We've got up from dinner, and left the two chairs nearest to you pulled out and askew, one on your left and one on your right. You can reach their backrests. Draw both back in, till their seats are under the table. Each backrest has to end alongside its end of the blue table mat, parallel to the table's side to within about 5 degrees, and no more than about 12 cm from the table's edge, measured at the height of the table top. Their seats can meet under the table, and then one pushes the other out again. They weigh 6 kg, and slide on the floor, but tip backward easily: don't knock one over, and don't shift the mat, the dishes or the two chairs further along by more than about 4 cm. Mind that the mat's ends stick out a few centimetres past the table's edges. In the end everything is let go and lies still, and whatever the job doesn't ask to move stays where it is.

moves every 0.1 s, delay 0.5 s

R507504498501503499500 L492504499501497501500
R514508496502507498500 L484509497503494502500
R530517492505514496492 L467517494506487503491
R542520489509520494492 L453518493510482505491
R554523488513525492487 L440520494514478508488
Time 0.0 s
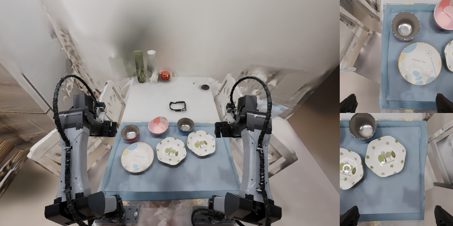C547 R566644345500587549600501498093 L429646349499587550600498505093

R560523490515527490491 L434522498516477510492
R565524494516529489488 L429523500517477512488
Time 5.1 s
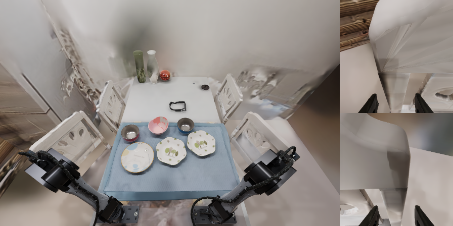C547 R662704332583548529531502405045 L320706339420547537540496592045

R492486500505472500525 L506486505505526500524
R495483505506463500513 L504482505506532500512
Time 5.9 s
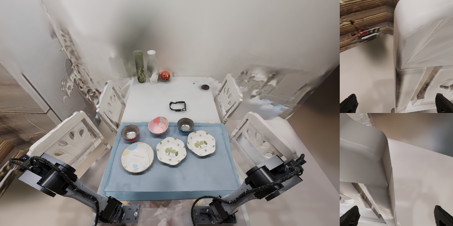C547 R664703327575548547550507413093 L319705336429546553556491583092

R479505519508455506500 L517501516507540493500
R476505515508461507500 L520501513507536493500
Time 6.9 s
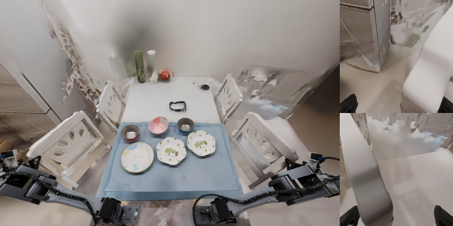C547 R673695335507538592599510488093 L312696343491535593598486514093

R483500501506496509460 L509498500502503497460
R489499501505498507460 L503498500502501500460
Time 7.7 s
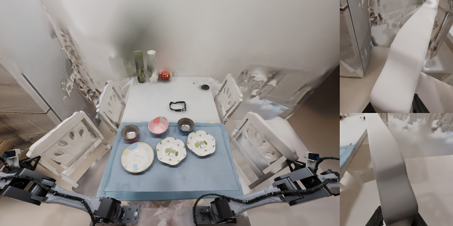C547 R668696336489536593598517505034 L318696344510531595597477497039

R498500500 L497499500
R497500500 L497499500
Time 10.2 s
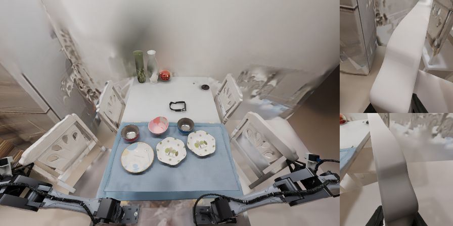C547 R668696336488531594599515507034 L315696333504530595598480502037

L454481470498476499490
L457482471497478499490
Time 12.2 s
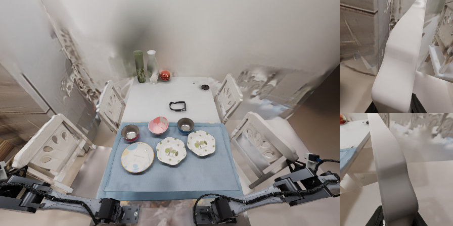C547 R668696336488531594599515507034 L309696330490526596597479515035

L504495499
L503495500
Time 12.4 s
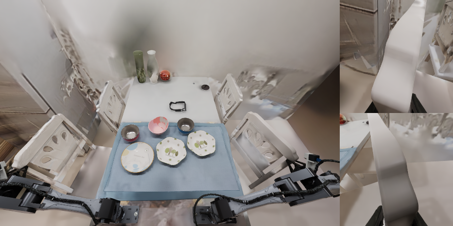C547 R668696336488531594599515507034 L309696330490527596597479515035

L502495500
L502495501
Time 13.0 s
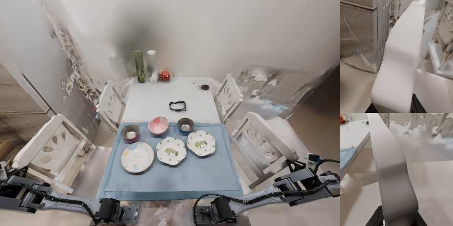C547 R668696336488531594599515507034 L310696329491529595597479516034

L501495502
L501495502
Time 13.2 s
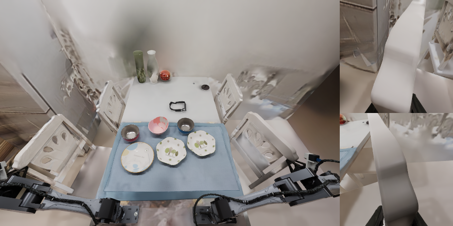C547 R668696336488531594599515507034 L310696329491530595597479516034

L501495501
L501495501
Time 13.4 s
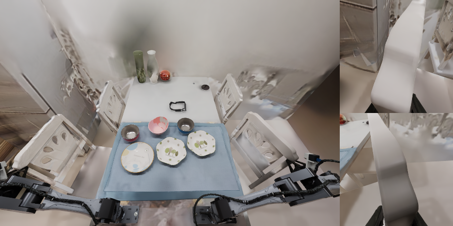C547 R668696336488531594599515507034 L310696329491530595597479516034

L501495502501499499520
L501495502501500499520
L501496506501502499518
L502502511504506497500
L503513517505508494500
L504523522505510492500
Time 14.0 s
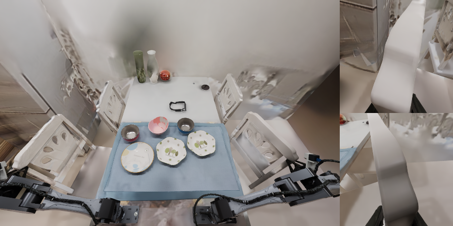C547 R668696336488531594599516507034 L310696329491530595597479516035

L507536522505508488494
L509541520505507486494
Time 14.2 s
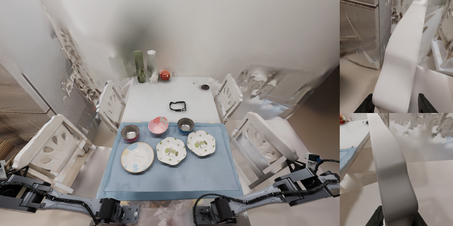C547 R668696336488531594598516507034 L310694329489534593597483518052

R493501503500499503490 L509537513505504486460
R486501505500498506490 L504529507506503489460
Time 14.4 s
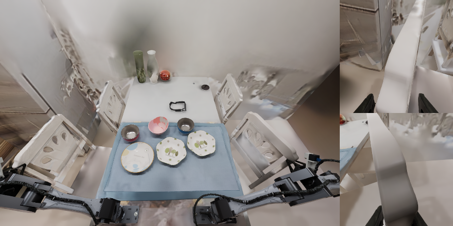C547 R668696336489531594598517506034 L309688330489534593598487516053

R480502507500497510490 L512534504505502485461
R474503510501497513490 L518541504505503481461
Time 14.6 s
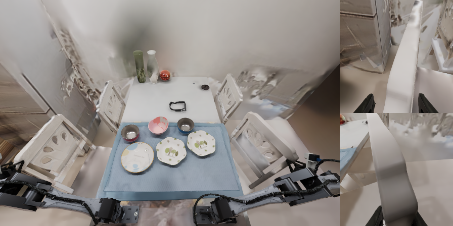C547 R668696336489532594598517506034 L308687333492534594599490512052

R470503512501496515490 L526548503504503475462
R466503514501496517490 L533554502503503470490
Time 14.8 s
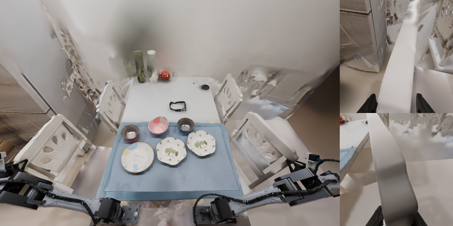C547 R668696336489532594598517506034 L309689336496535593599487509044

R462503513501496518490 L540557498502503467490
R458503512501497519490 L546561494501503464490
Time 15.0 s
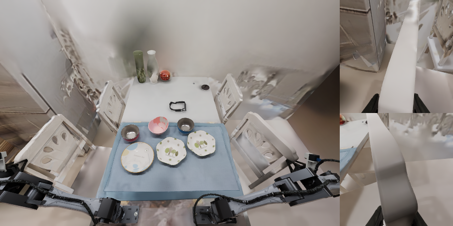C547 R668696336489532594598518506034 L309690336496536593599486509040

R456504510501498519490 L548561492500503466464
R457504508502498518490 L548561491499503467465
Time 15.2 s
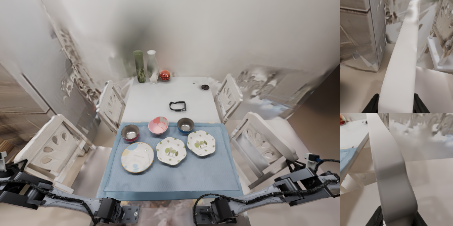C547 R667696336489532594598518506034 L310690336497536593599486509039

R500500500500500500490 L500500500500500500467
R500500500 L500500500500500500467
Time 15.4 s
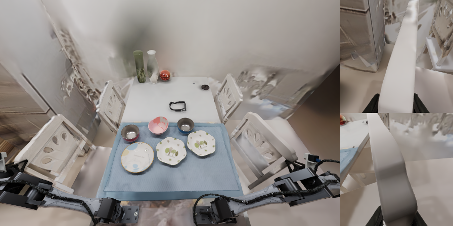C547 R666696335489532594598518506034 L311689335498535594598484508038

R502500502 L496501504499500500468
R502500502 L496502504500500499468
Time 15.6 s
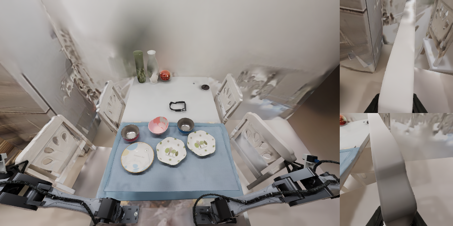C547 R663696335489532594598519505034 L313689334500534594598481507035

R502500502 L495502504500499499468
R494500505501499505490 L506506506499501494490
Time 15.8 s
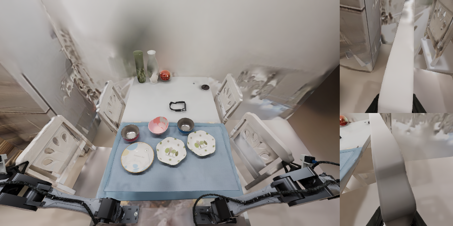C547 R660696334489532594598520505033 L314689333500534594598480507033

R486500508501499510490 L516510507499502488490
R478499511501498515490 L524512508499503483490
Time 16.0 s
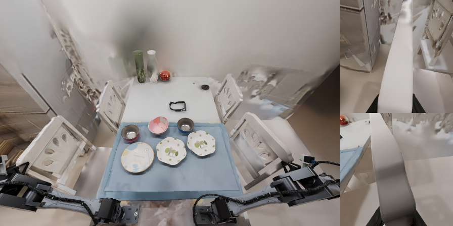C547 R659696334488532594598521505033 L315689332501533594598479506033

R471499514502498519490 L533515509499504478490
R466499511502498520490 L536515506499503478490
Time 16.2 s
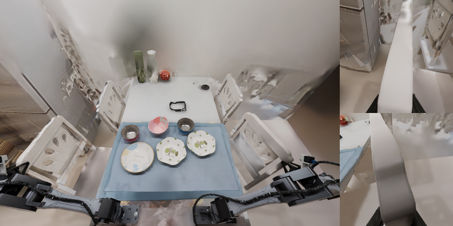C547 R659696334488532594598521505033 L315689332501533594598479506033

R461499510502499521490 L539515504498503477490
R459499507502500521490 L542515502498503477490
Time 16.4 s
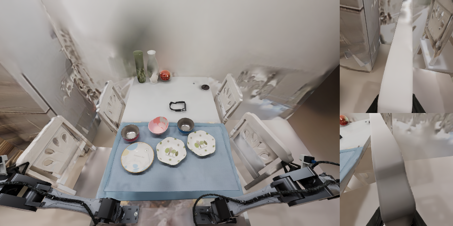C547 R659696334488532594598521505033 L315689332501534594598479506033

R458499505502501521490 L543514502499504477490
R459500503502502520490 L545515501499504477490
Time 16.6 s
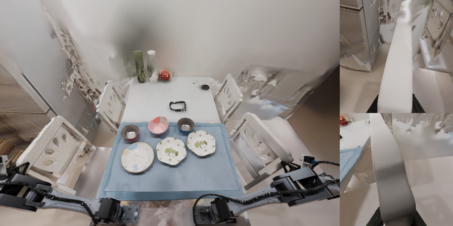C547 R659696334488532594598521505033 L316689332502534594598479506032

R460500501503502520490 L548515501498505477490
R459500499503503519490 L555516500497507477490
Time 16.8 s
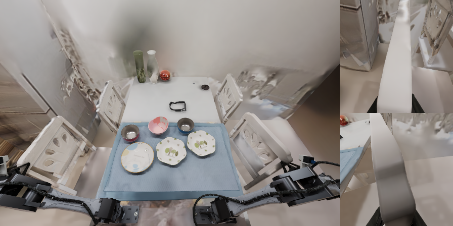C547 R658696333489532594598521504033 L318689331503534594598479505031

R458500496503504519490 L561517499497509478490
R457500494503505518490 L567518501496512479490
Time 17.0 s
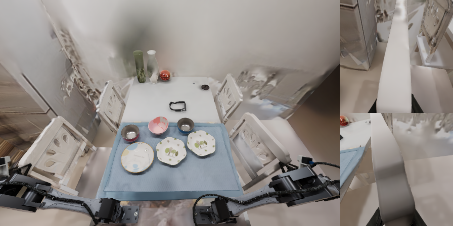C547 R655696332490532594598522503033 L321690330504535594598479503029

R457500493503506518490 L572519503496515480490
R458500492503506517490 L574519506496518481490
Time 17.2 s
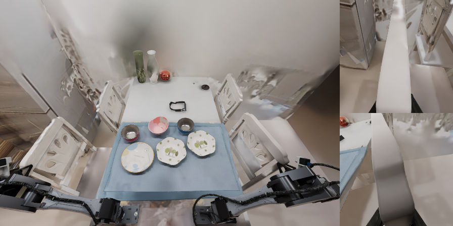C547 R651696331491532594597523502033 L323690328505536593598479503028

R460500492503506517490 L578520507495520482490
R462500491503506516490 L580521508495519482490
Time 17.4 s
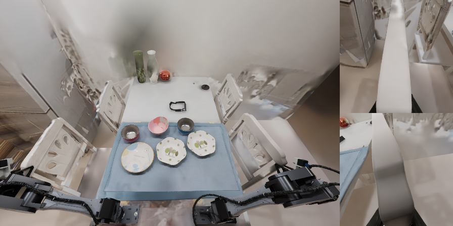C547 R648696330493532595597523500033 L326690326505537593598478503028

R463501490504507515490 L582522508495518483490
R463501489504507514490 L583522509495517483490
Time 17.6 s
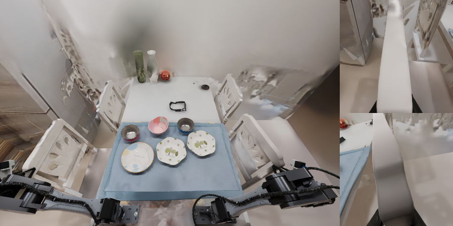C547 R643696327495531595597524497032 L329690324506539592597478503028

R463501488504507514490 L583522509494516483490
R500500500500500500490 L500500500500500500490
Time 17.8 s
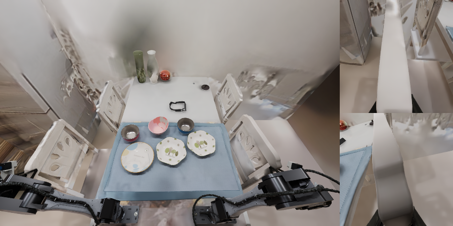C547 R638696325498531595597525494032 L333690323508540592598478501028

R500500500500500500490 L500500500500500500490
R504500502 L490501505
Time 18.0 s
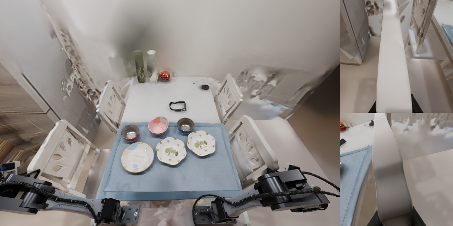C547 R634696323501531595596525491032 L337690323510540591598479499029

R504500502 L491501505
R504500502 L492501505504501499490
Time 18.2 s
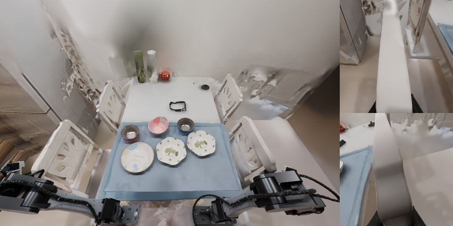C547 R629696321504530595596526488032 L341690322511540591598479498029

R504500502 L493501505505500499490
R504500502 L494501505505500499490
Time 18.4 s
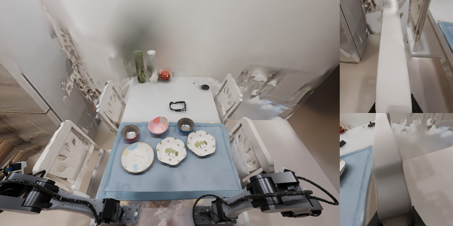C547 R627696320505530595595527487032 L343690322510542590598479499029

R504500502 L494501505506500499490
R503500502 L509507501503505494490
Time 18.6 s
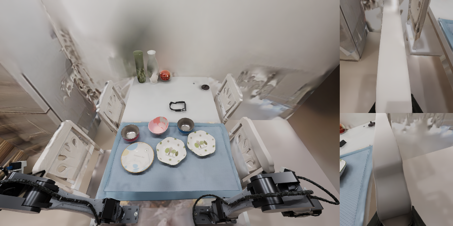C547 R627696320505530595595527487032 L342690322511545589598479499029

R504500502 L525513497499510490490
R504500502 L538516498497513487490
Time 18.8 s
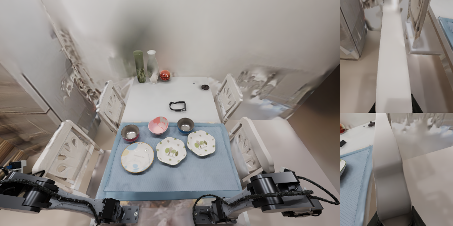C547 R627696320505530595595527487032 L342690322511546588598479498028

R504500502 L550519499494516484490
R504500502 L560519499494516484490
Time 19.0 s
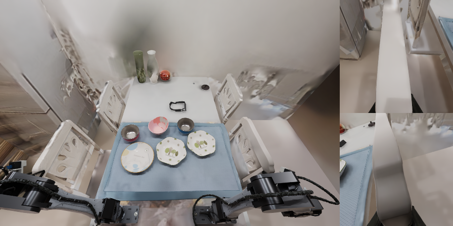C547 R627696320505530595595527487032 L342690322511546588598479498028

R503500502 L569520499493516483490
R503500501 L577520495493515483490
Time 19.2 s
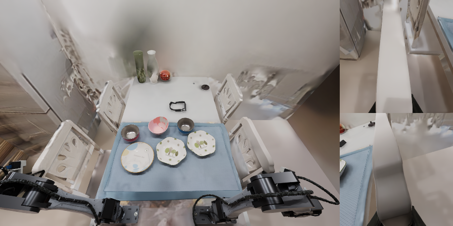C547 R627696320505530595595527487032 L342690322513546588597478497029

R503500501 L582518493493515483490
R504500502 L585518492493514483490
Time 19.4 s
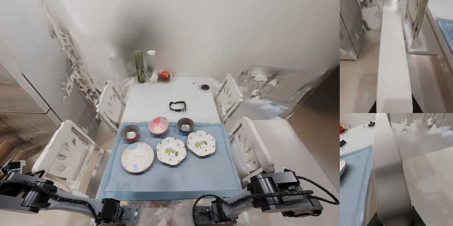C547 R627696320505530595595527487032 L342690322514545588597477497029

R503500502 L588519492493514482490
R503500502 L500500500500500500490
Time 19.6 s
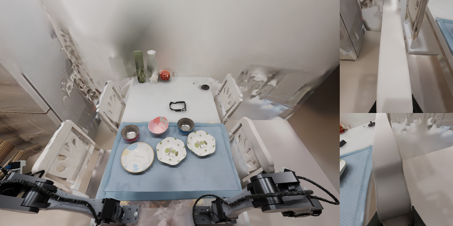C547 R627696320505530595595527487032 L342690322514545588597477497029

R504500502 L500500500500500500490
R504500501 L492501506
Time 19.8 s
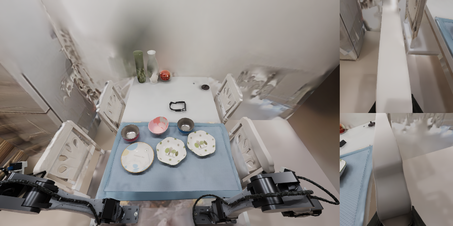C547 R627696320505530595595527487032 L345690320513545589598478497029

R503500502 L495502505
R503500502 L497502505
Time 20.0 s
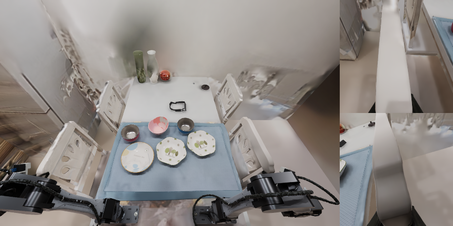C547 R627696320505530595595527487032 L349690319512545589598478497029

R503500502 L498502505
R503500502 L499502504
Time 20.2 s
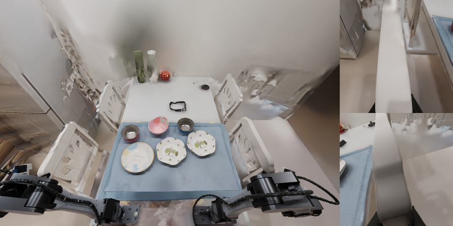C547 R627696320505530595595527487032 L350690318511545588598479498029

R504500501 L499502504
R503500501 L504502505503501497490
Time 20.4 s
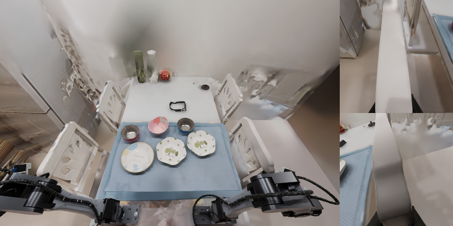C547 R627696320505530595595527487032 L349690318512547588598479498029

R503500502 L510502505504502495490
R503500502 L517501506505503494490
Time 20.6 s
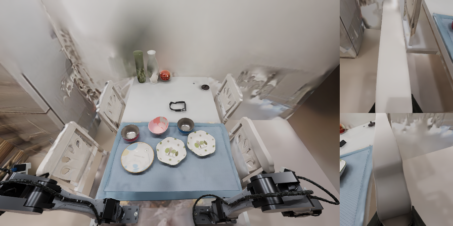C547 R627696320505530595595527487032 L349690318513547587598479497028

R504500501 L523501506506504492490
R504500501 L529501507508504491490
R503500502 L534500507509505490490
R503500502 L540500506509506489490
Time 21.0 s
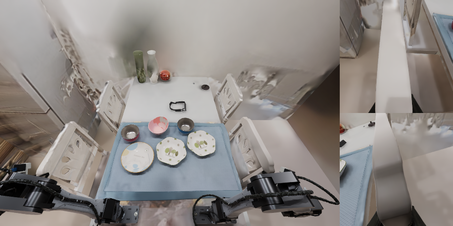C547 R627696320505530595595527487032 L349690318513547587598479497028

R503500502 L546500504508507488490
R504500501 L550500503507507489490
R504500501 L554500501506508489490
R504500502 L558500500505508490490
R503500502 L561500500504508490490
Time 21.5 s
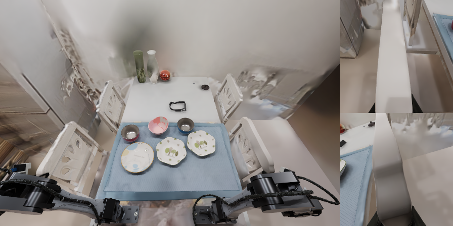C547 R627696320505530595595527487032 L349690318513547588598479497028

R503500501 L565500499503509490490
R504500501 L566500500503510491490
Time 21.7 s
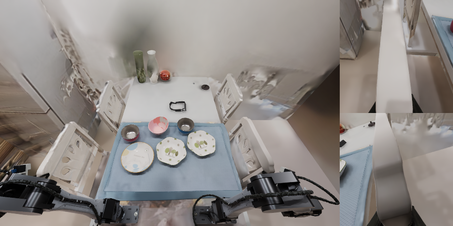C547 R627696320505530595595527487032 L350690318512545589598478498028

R504500502 L568502502502511491490
R503500502 L570502503501511491490
